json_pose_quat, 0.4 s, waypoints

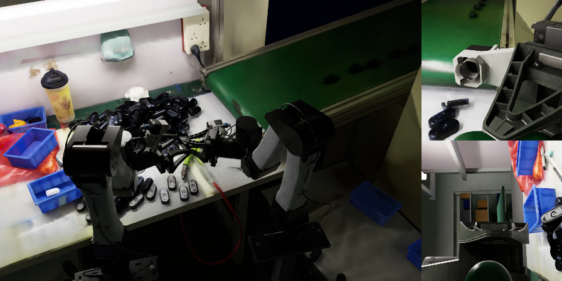R 278 -11 163, 42 91 -2, -3 -1 -100, 27. L 280 6 158, 28 -96 -2, -96 -28 4, 74. Camera -576 127 935, 73 -18 -66, -24 -97 0
{"right": {"position": [0.278, -0.011, 0.163], "rotation": [0.685, -0.695, 0.165, -0.142], "gripper": 0.027}, "left": {"position": [0.280, 0.006, 0.158], "rotation": [0.431, 0.580, -0.418, 0.551], "gripper": 0.074}}

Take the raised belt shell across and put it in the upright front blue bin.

{"right": {"position": [0.279, -0.010, 0.164], "rotation": [0.683, -0.697, 0.166, -0.142], "gripper": 0.021}, "left": {"position": [0.281, 0.006, 0.162], "rotation": [0.428, 0.573, -0.422, 0.557], "gripper": 0.070}}
